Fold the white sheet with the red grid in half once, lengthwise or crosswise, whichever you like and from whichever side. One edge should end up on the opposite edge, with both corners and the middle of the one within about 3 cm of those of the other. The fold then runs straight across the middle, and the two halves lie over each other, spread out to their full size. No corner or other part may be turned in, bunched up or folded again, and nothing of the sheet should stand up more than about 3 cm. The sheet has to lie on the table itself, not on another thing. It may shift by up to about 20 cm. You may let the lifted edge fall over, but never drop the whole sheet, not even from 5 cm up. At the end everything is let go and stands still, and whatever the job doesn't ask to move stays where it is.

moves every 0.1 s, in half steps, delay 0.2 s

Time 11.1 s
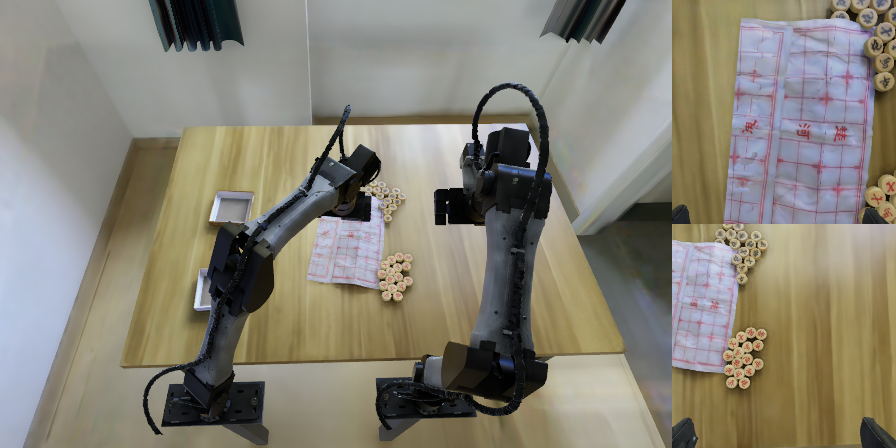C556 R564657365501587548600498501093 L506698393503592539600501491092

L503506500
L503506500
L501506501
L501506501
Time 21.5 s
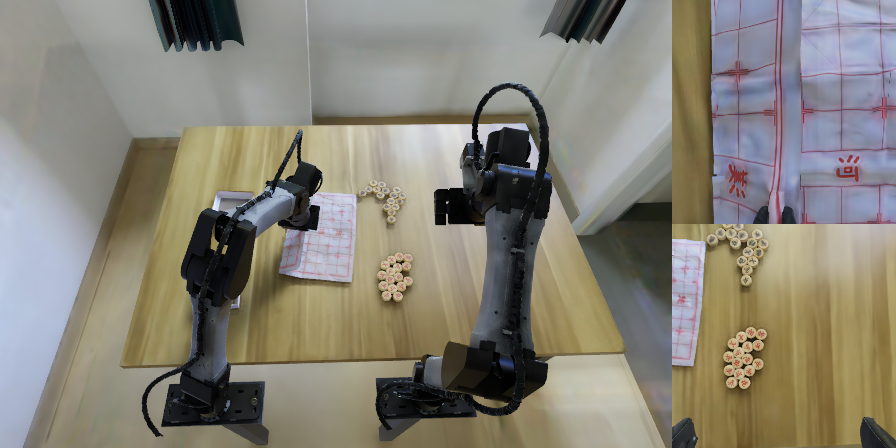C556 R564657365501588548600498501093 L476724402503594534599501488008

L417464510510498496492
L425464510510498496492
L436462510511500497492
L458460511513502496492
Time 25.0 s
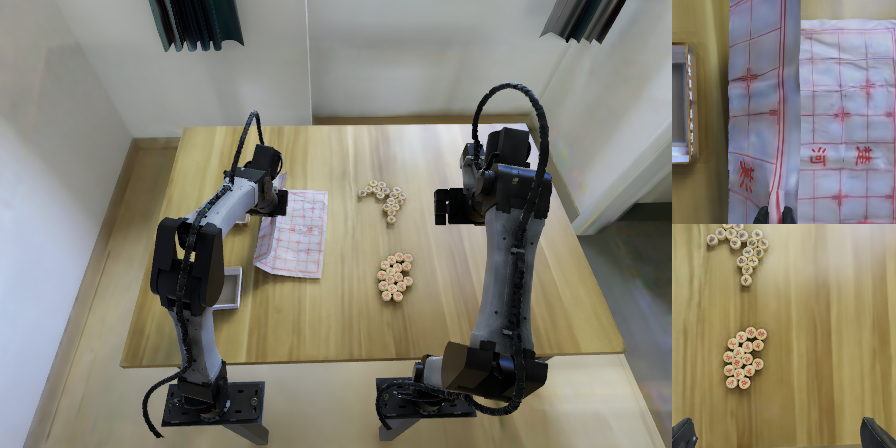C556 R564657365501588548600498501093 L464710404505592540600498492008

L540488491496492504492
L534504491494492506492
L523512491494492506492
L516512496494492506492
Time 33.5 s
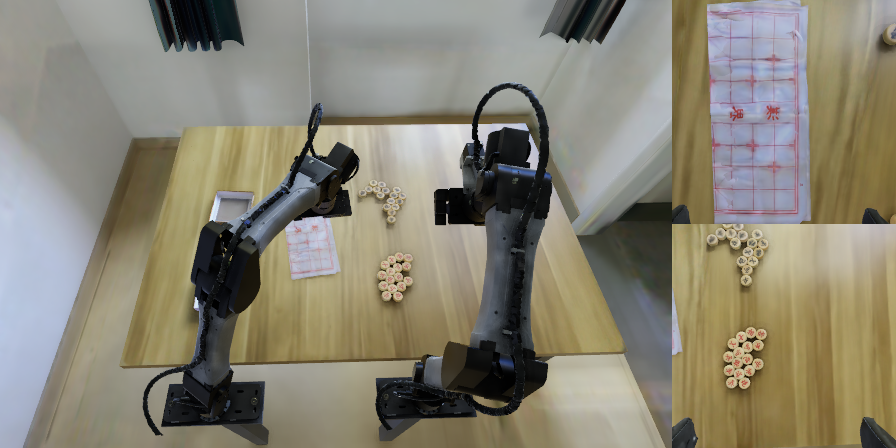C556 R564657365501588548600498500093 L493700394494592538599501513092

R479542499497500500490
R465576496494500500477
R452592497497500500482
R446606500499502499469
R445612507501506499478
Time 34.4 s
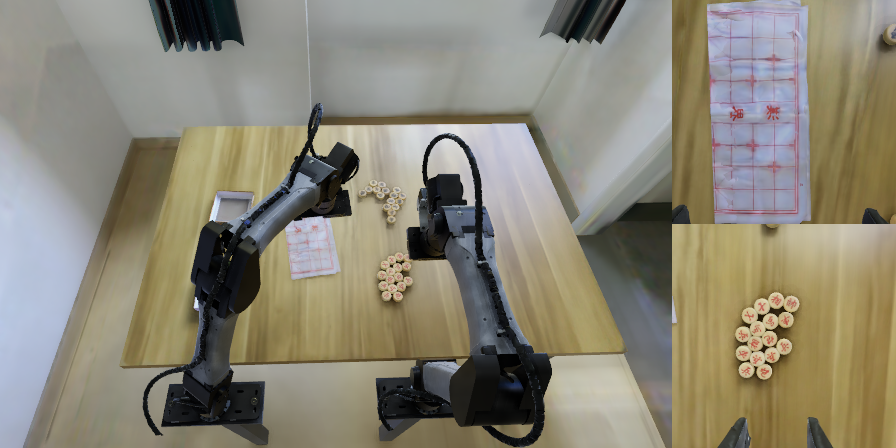C556 R548693360498594534600500506024 L493700394494592538599501513092

R455612523507508501487
R460606526504508501500
R469584526507508501500
R476568524507508501500
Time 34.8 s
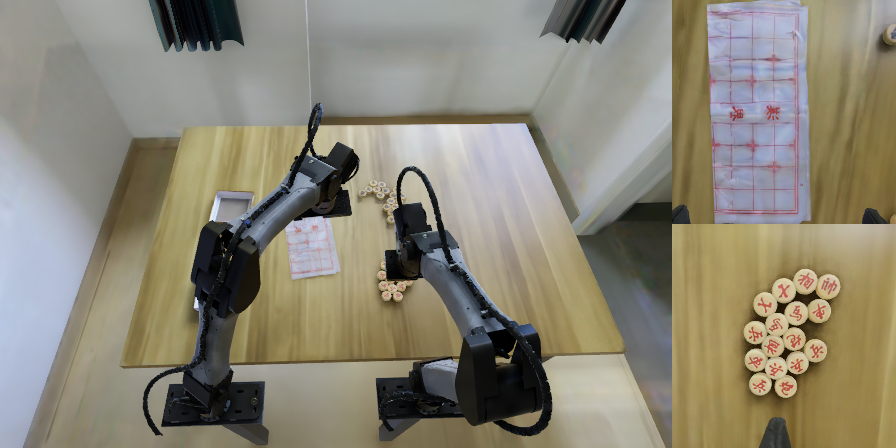C556 R540714359498595530600500506000 L493700394495592538599501513092

R483546523508506500500
R489534520507506501500
R496518516506504500500
R500510508
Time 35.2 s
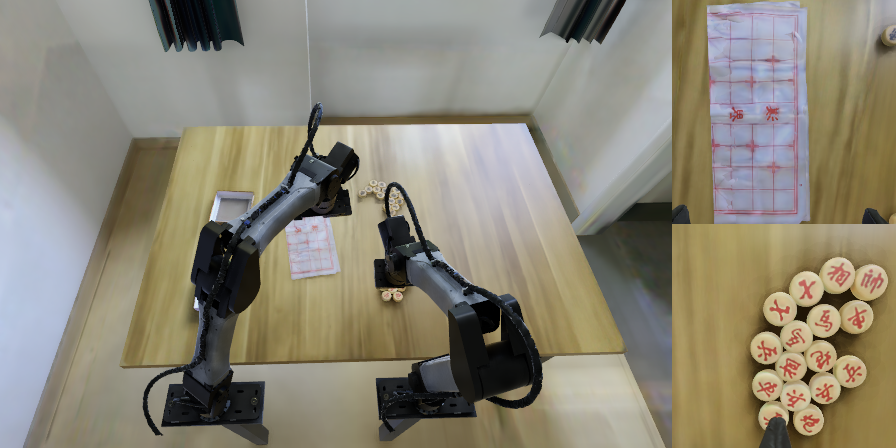C556 R537723361498595531600501504000 L493699395495592538599500513092

R501504504
R503506500
R503506497
R503508497
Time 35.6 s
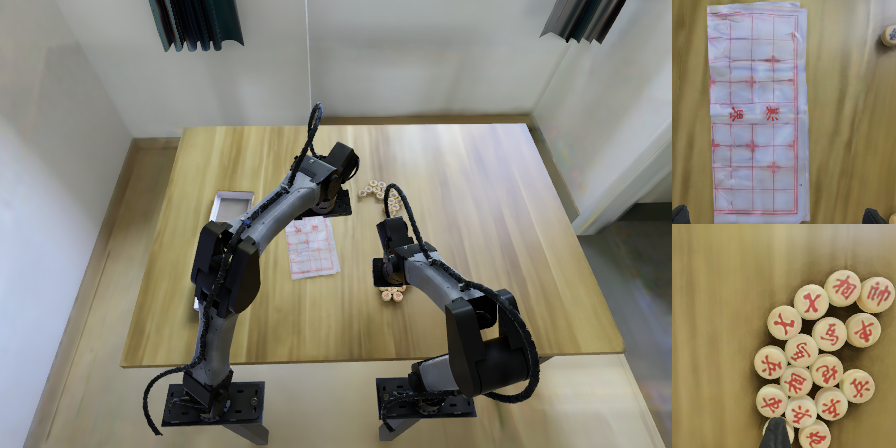C556 R536724363497594533600502503000 L493699395495592538599500513092

R503506497
R501506496
hold
hold
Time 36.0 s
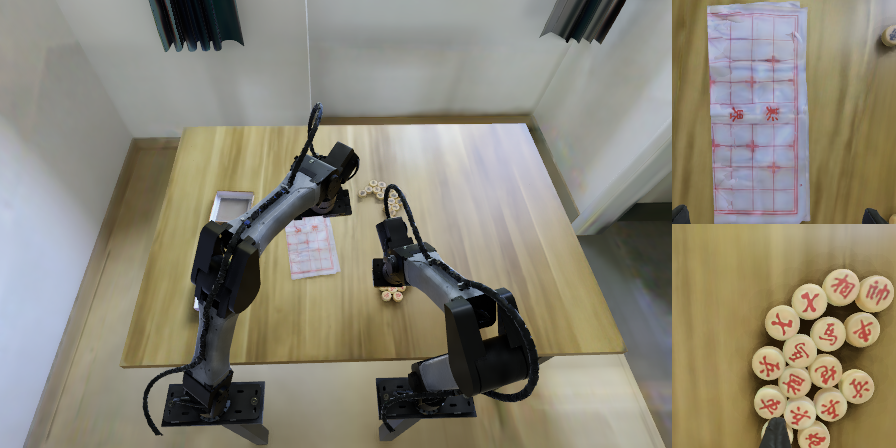C556 R537724363498594533600501503000 L493699395495592538599500513092

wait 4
R499504499
R496510496
R494514494
R494516494
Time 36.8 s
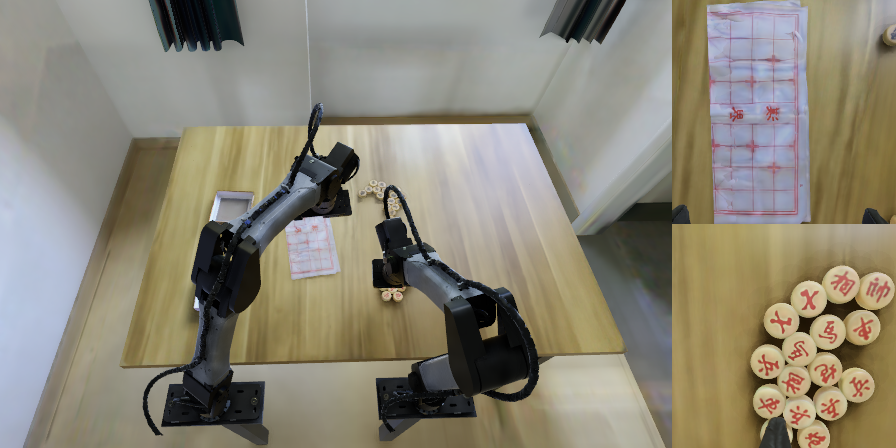C556 R536725362499594533600500503000 L493700395494592538599501513092

R494516497
R494512500
R496514501
R499514504
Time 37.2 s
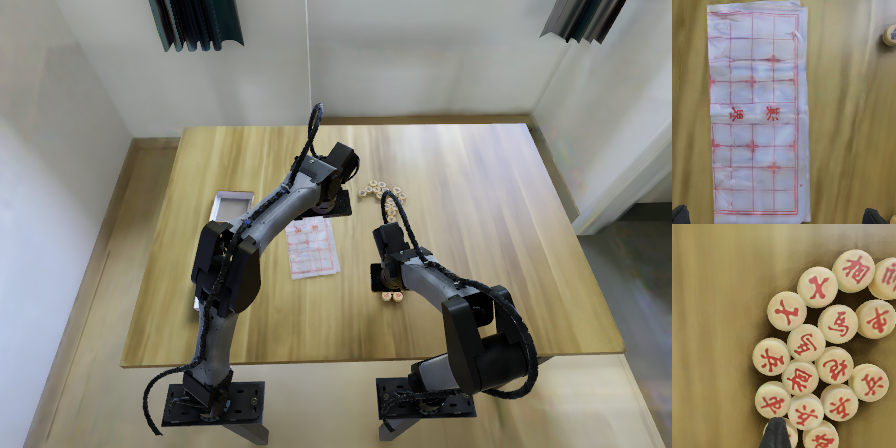C556 R536728360499595532600500503000 L493700395494592538599501513092

R499514504
R499512504
R499510504
R499510504
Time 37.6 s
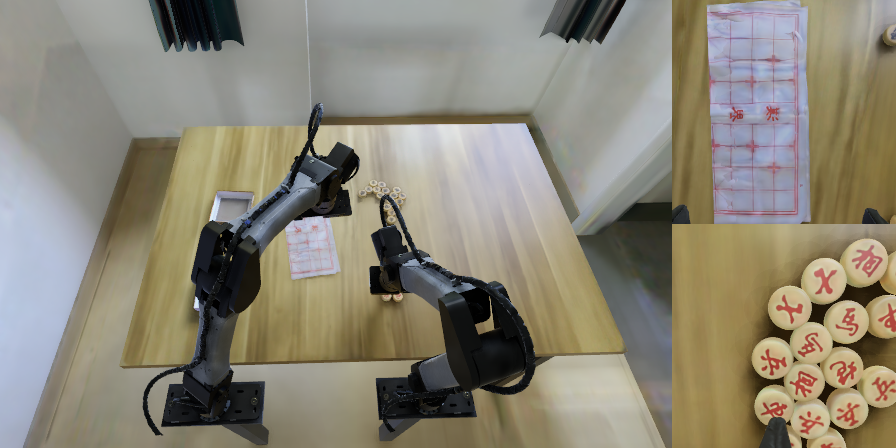C556 R535730360499595532600500503000 L493700395494592538599501513092

R499510504
R499508504
R499508504
R500508503
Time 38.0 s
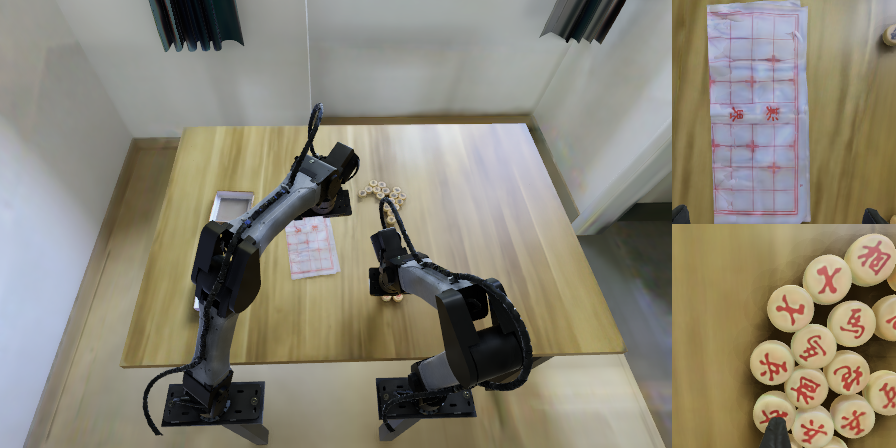C556 R535732360499595532600500503000 L493700395494592538599501513092

R500512500
R501514499
R500500500500500500500
R500500500
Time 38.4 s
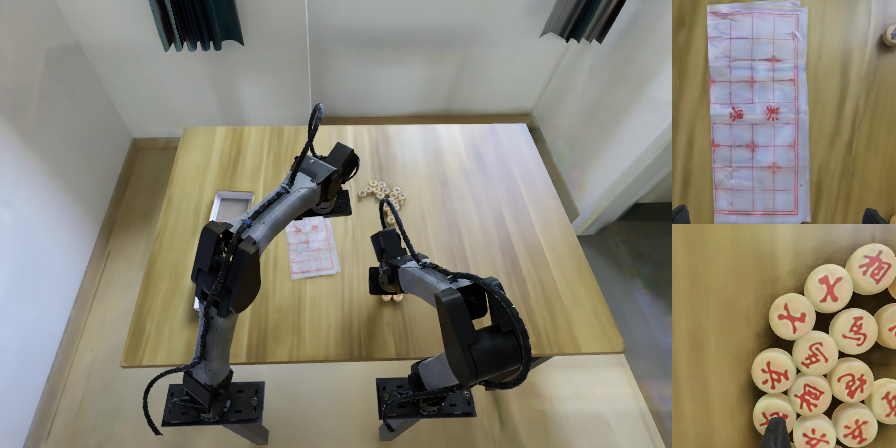C556 R535732362498594535600501503000 L493700395494592538599501513092

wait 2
R497502497
R493504496494500500500
R483504497
R475504497
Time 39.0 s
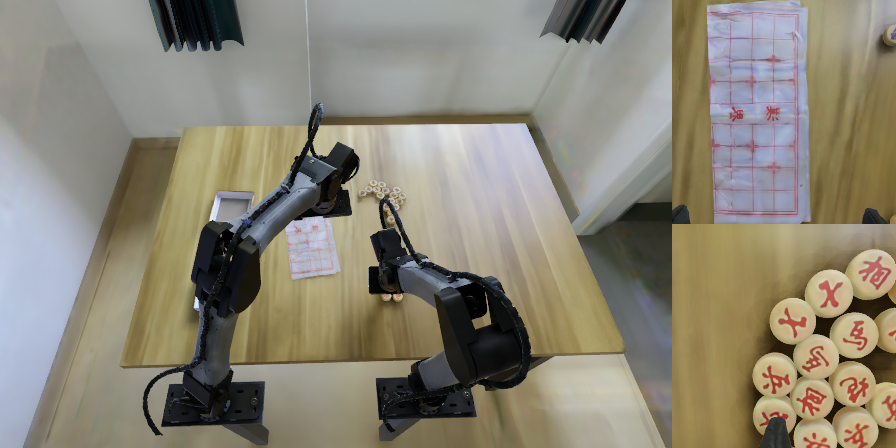C556 R535732362499594535600500502000 L493700395494592538599501513092

R469504497
R469504497494500500500
R479504496493502501500
R489504494493502501500
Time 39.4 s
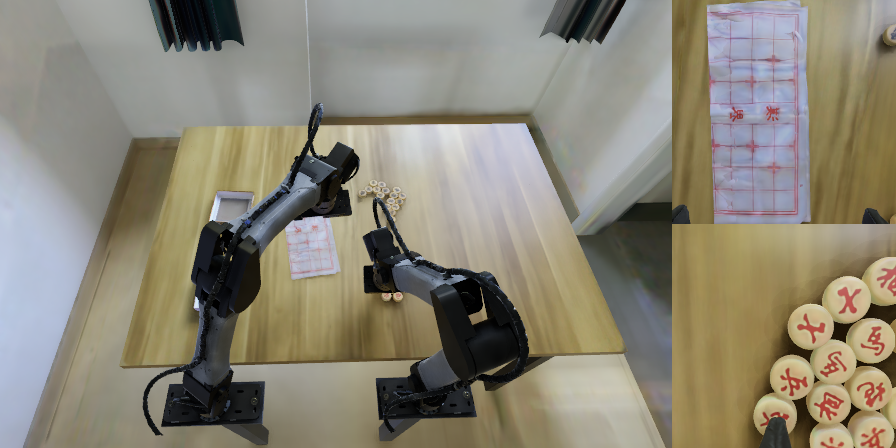C556 R532732363500593536600499503000 L493700395494592538599501513092

R497504492493502501500
R497504492493500501500
R497504492493500501500
R497504492493500501500
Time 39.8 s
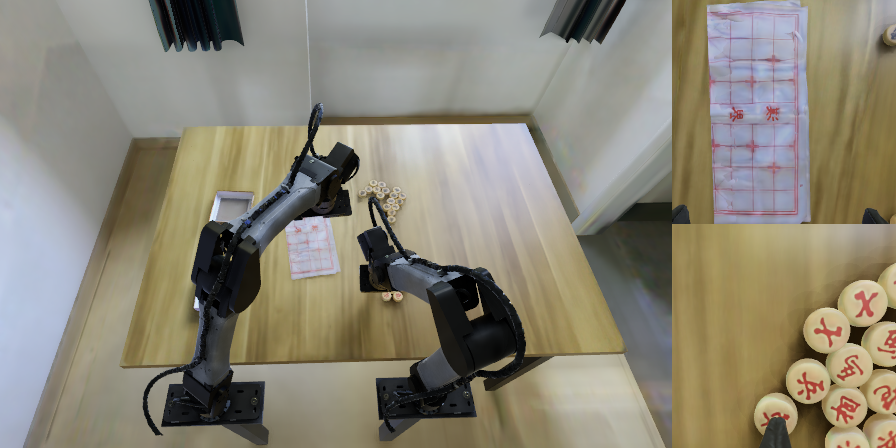C556 R530732363500594535600499502000 L493700395494592538599501513092

R497504492
R497504494
R497504494
R497504494
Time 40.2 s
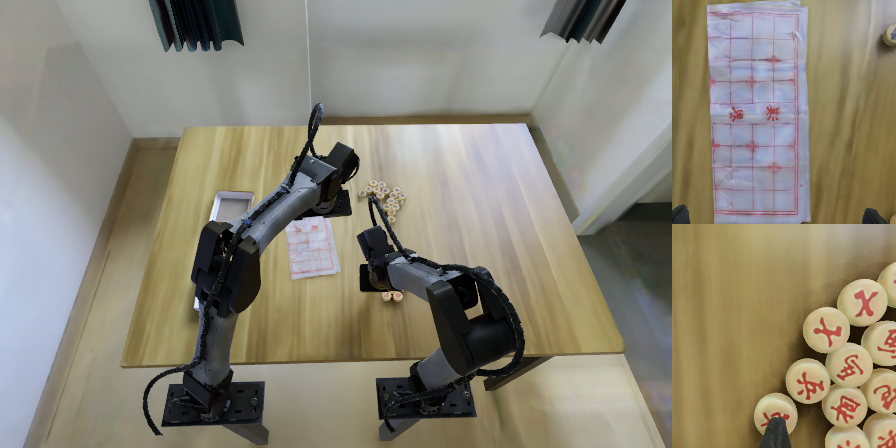C556 R530732363500594534600499501000 L493700395494592538599501513092

R497502494
R497502494
R497502494
R499502496
R499488496
R499474499
R506450520
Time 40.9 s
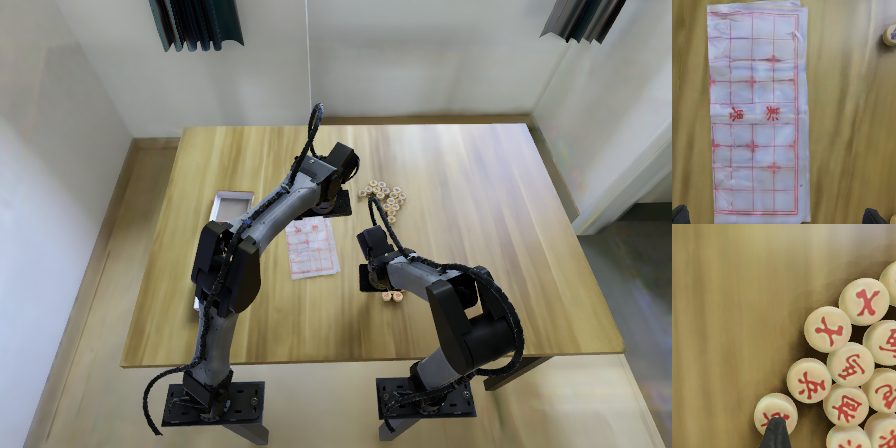C556 R530732363500594534600500501000 L493700395494592538599501513092

R513428547
R526426602511500500500
R541440634513500499500
R553472646508498494500
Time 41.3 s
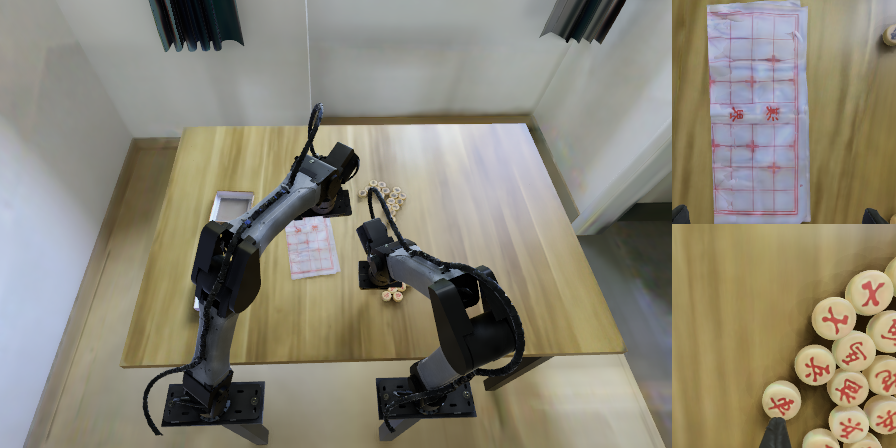C556 R529725366497596529600503502000 L493700395494592538599501513092

R553486646507494493500
R550488648510492496500
R550488654513492496500
R547490643513492496500
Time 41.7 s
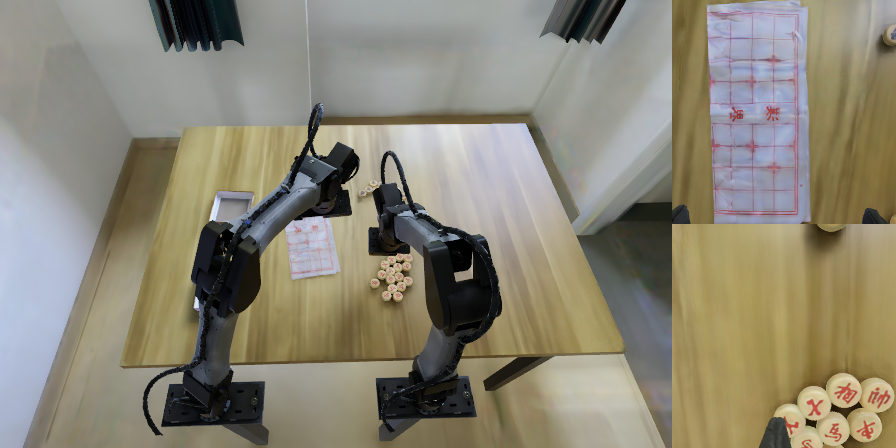C556 R536725385498596527600502499000 L493700395494592538599501513092

R540494627511494494500
R530494595510494493500
R524494572510496493500
R520488545508496494500
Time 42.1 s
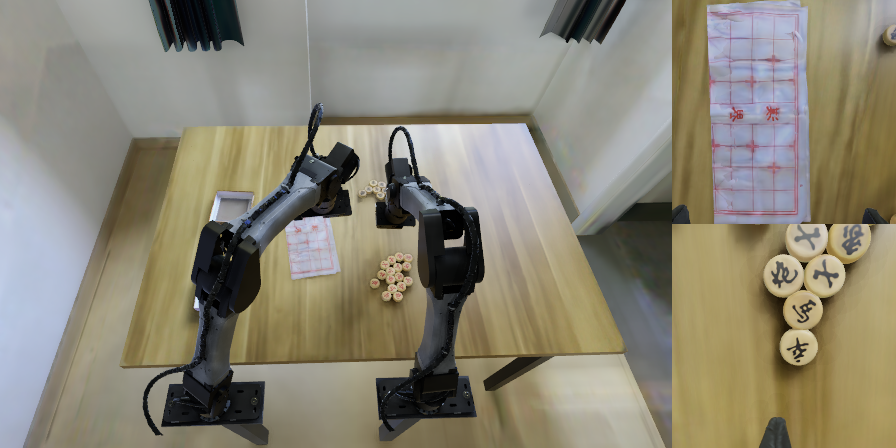C556 R541727408497596529600503501000 L493700395494592538599501513092

R518484532510498496500
R520480525511498494500
R520480525511500494500
R518480527511500494500
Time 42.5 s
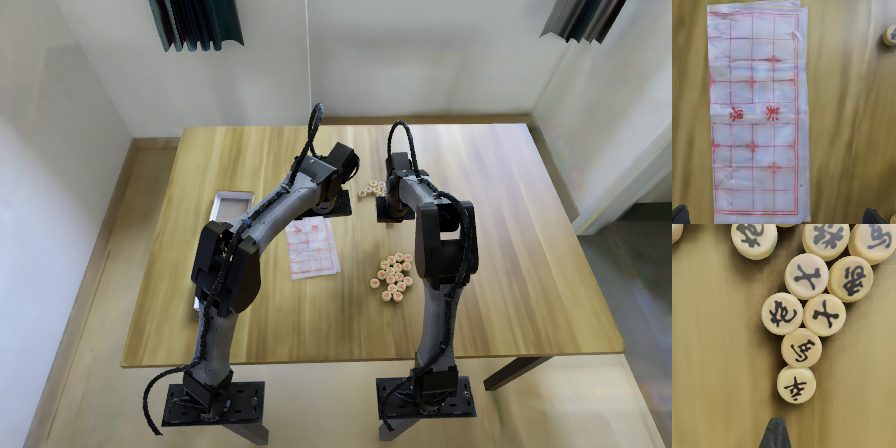C556 R541728410496596527600503502000 L493700395494592538599501513092

R518480527511500494500
R517482525511500494500
R513486518508500494500
R507490513507500496500
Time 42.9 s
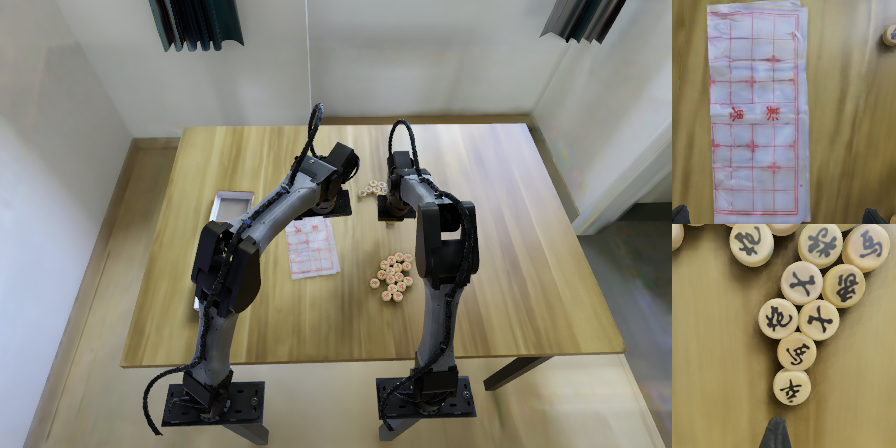C556 R543727411497596529600503503000 L493700395494592538599501513092

R504492510506500497500
R501494507
R501494504
R501496501
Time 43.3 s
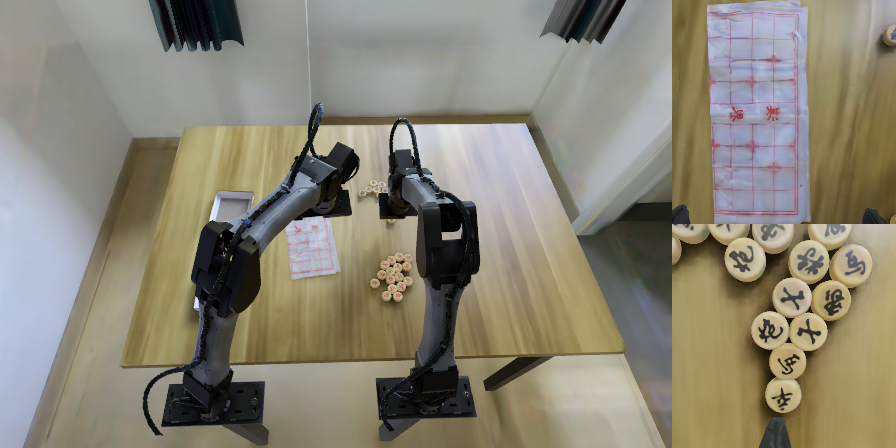C556 R543727413498595531600501503000 L493700395494592538599501513092

R500496500
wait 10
R503512503
R508526506
R507536504
R506548500
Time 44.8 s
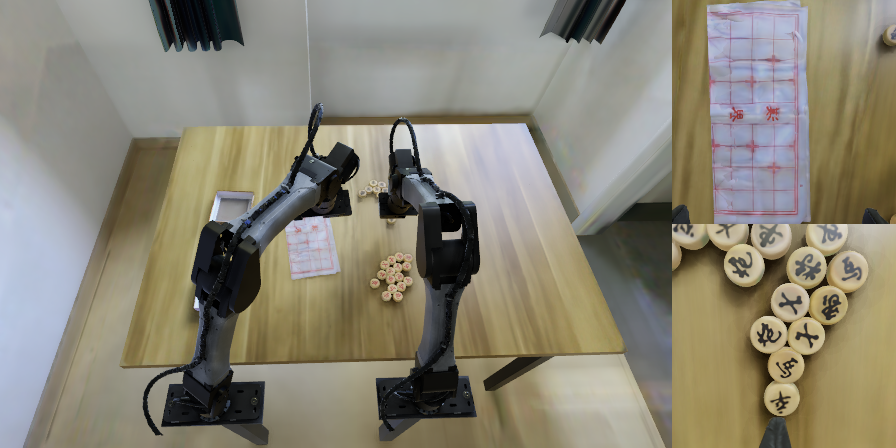C556 R544726414498594533600501503000 L493700395494592538599501513092

R501554493
R500556489492500500500
R494554489492500500500
R493552487490500499500
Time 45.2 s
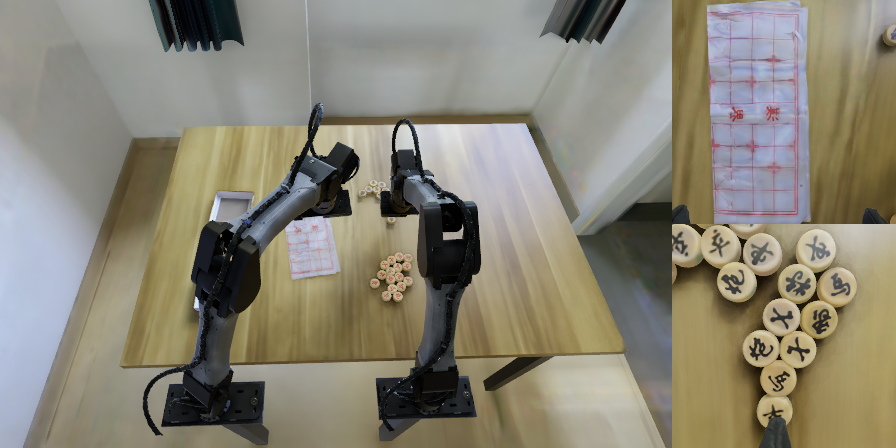C556 R545727416499593536600501502000 L493700395494592538599501513092

R477550489489500500500
R466548492489500500500
R458544497490500499500
R451536502492500500500
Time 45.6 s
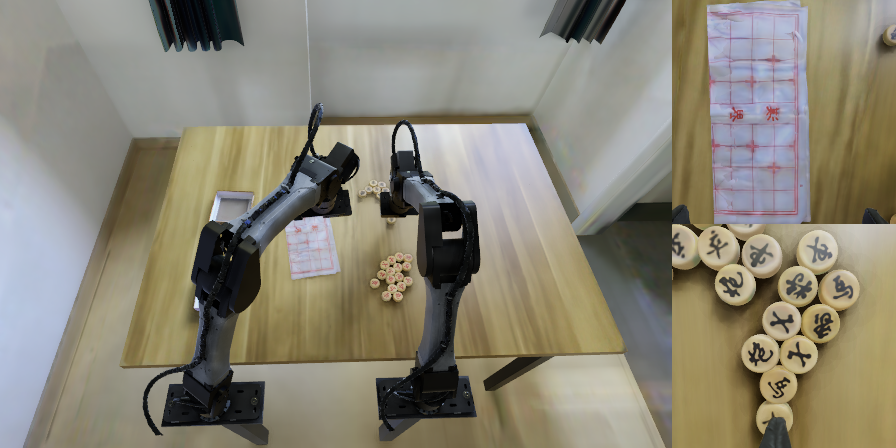C556 R544729416499593536600501502000 L493700395494592538599501513092

R463530503493502499500
R477528497492504500500
R491532492490504499500
R497534489490504499500
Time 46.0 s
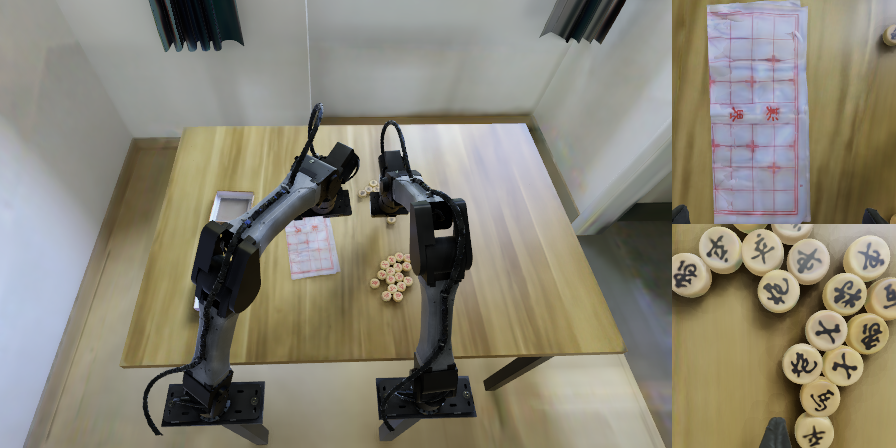C556 R538729417498593536600501504000 L493700395494592538599501513092

R497536489490502499500
R497536489490502499500
R497536489490502499500
R496536490490502499500
R496532490490502499500
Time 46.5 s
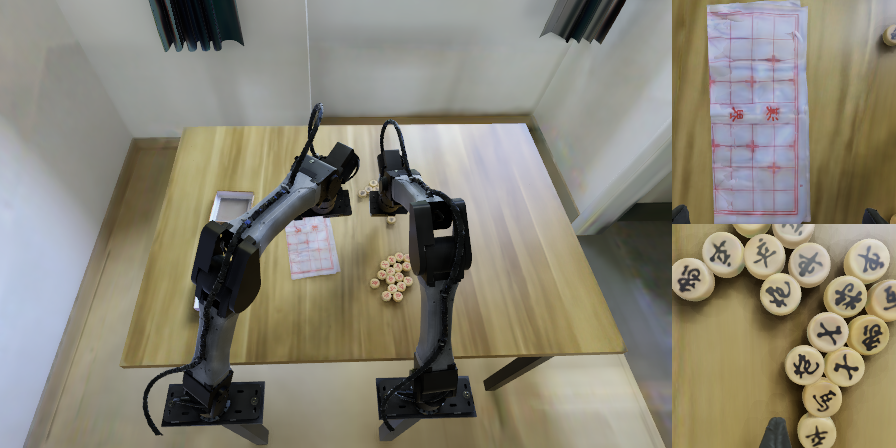C556 R538729417498593536600501503000 L493700395494592538599501513092

R496518493
R496502499
R499494501
R500496503
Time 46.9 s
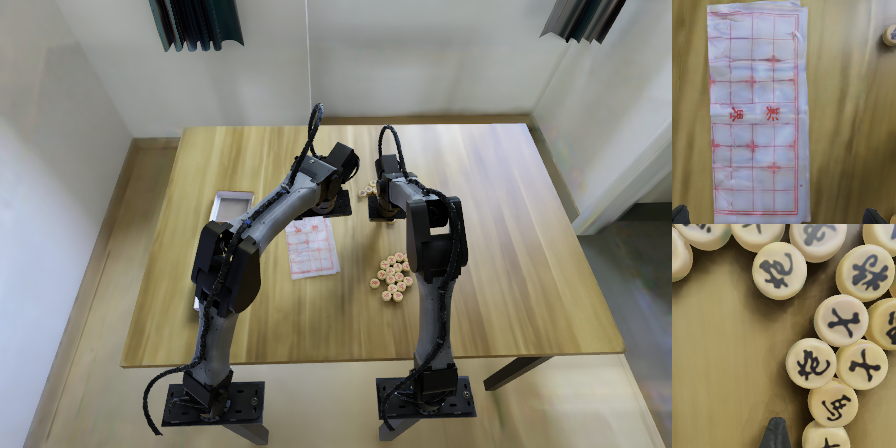C556 R537734416499595531600501502000 L493700395494592538599501513092

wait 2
R507496499
R511496497
R517494497
R520494494
R523492491
R524492490
R525494489
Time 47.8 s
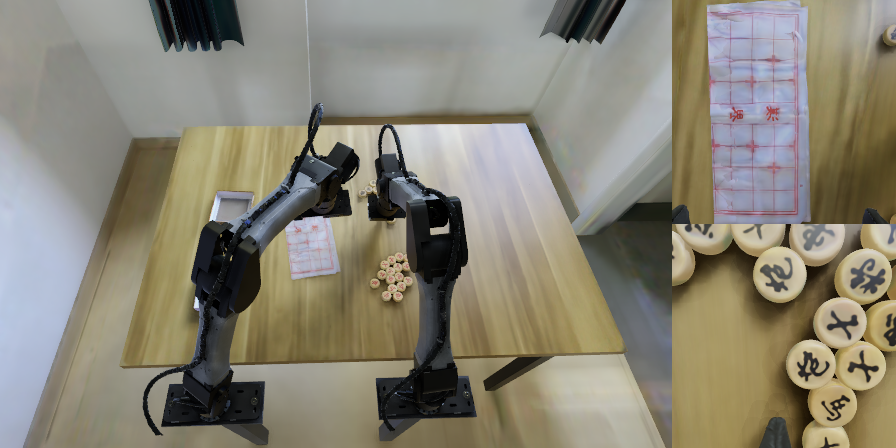C556 R538734416499595531600500501000 L493700395494592538599501513092

R524492487
R523490489
R523488489
R525488486
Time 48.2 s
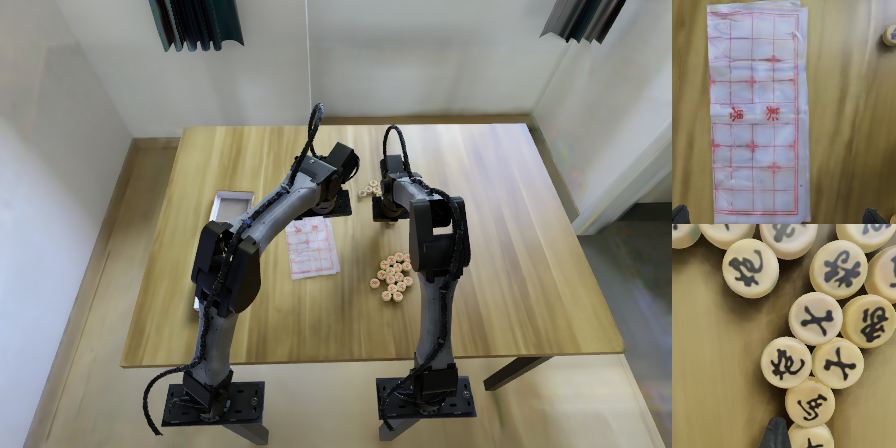C556 R541734416499595531600500501000 L493700395494592538599501513092

R524488487
R500500500500500500500
R500500500
hold
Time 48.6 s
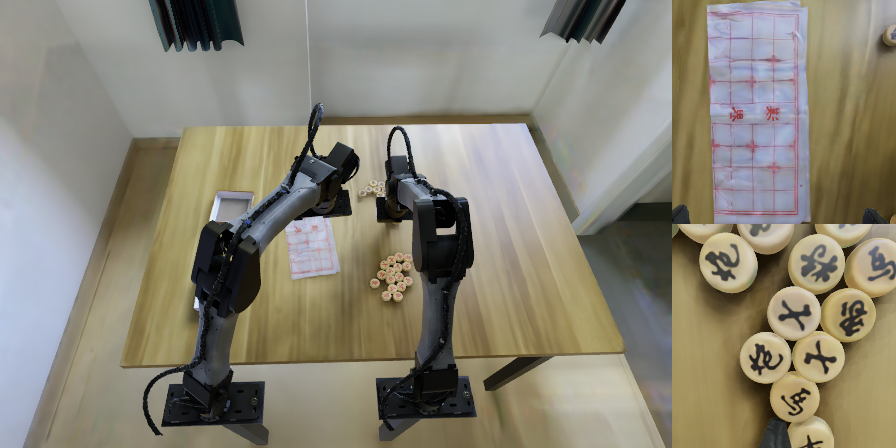C556 R543734415499595531600500501000 L493700395494592538599501513092

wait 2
R503486500503498500500
R503474500504496501500
R507464499
R511454497
R521456496506496500500
R533456496507496501500
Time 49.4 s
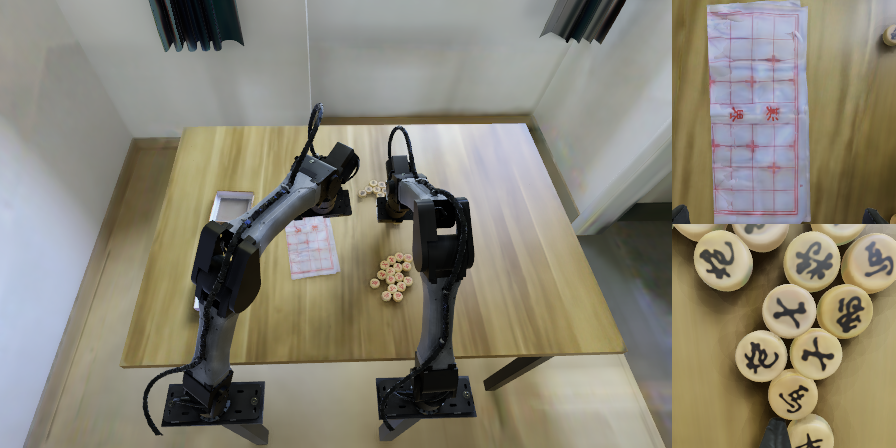C556 R544734414500596530600500501000 L493700395494592538599501513092

R527472499507498501500
R516490496506496503500
R501506493504496501500
R497512494504494501500
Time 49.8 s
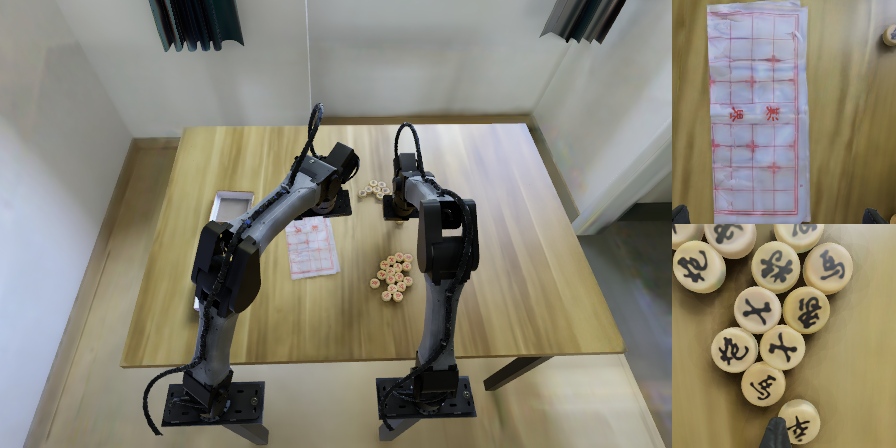C556 R549732415501595531600499499000 L493700395494592538599501513092

R496514493503494503500
R497518492
R496518487
R496518484496496501500
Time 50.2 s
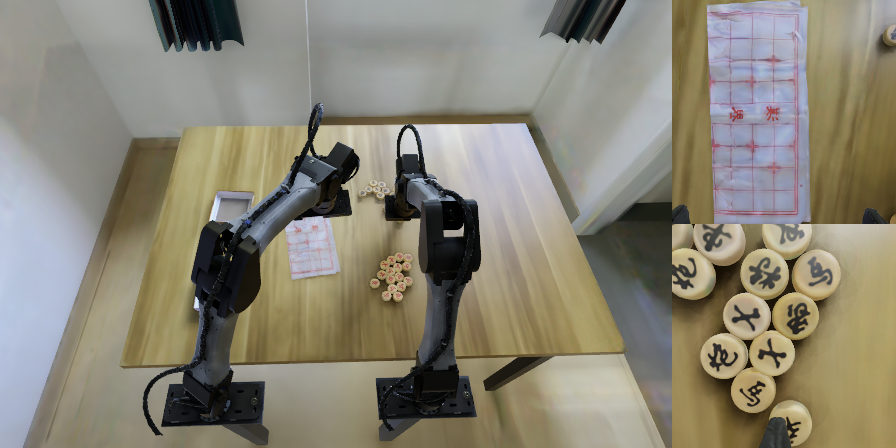C556 R549732416501594534600499500000 L493700395494592538599501513092

R496518482494496503500
R496518482494496503500
R496518482494496503500
R496518482494496503500
R496518482494496503500
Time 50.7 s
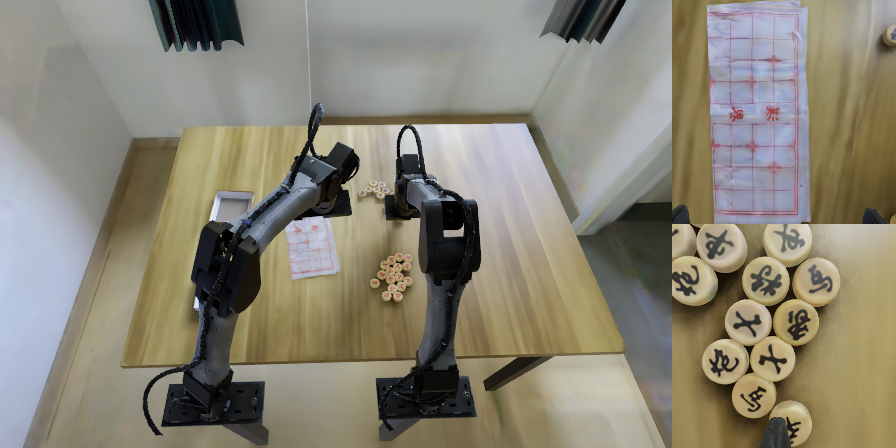C556 R549732416501594535600499500000 L493700395494592538599501513092

R496518482494496503500
R494518475494496503500
R490518467493496501500
R480518463493496501500
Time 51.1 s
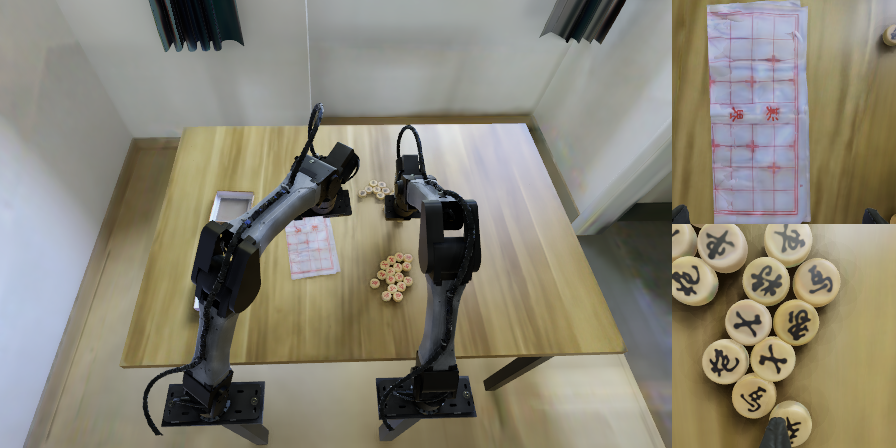C556 R549732416500593536600499500000 L493700395494592538599501513092

R470516459492496503500
R456516462490496501500
R443518466489498503500
R436518479489498503500
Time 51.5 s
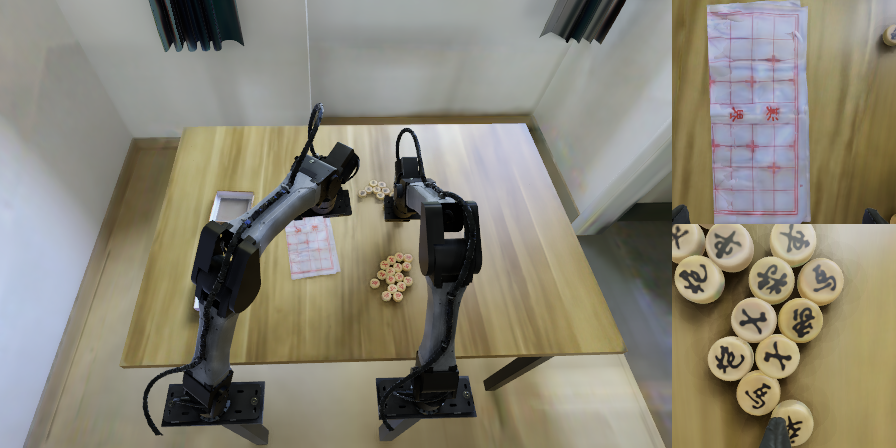C556 R547732415500592538600499501000 L493700395494592538599501513092

R435516492490500501500
R452512506493504501500
R463504514
R484500510
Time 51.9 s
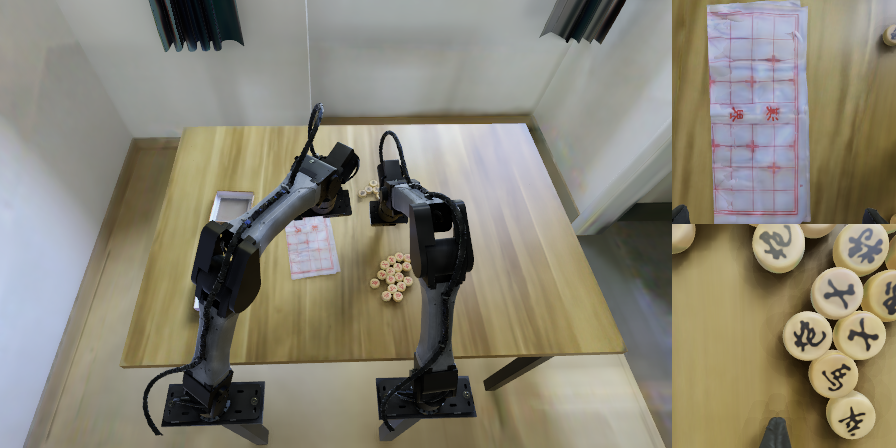C556 R536734413498594533600501505000 L493700395494592538599501513092

R497498506
hold
hold
R501502504
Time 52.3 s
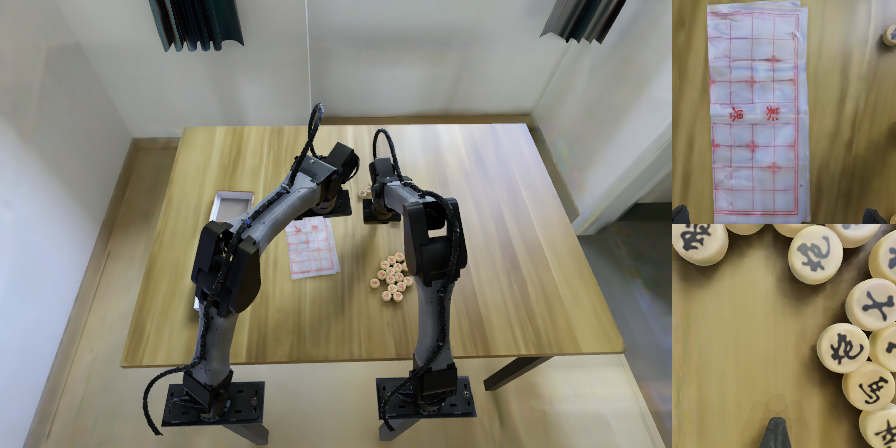C556 R534734413498595533600501503000 L493700395494592538599501513092

R500500506
R500500506
hold
hold
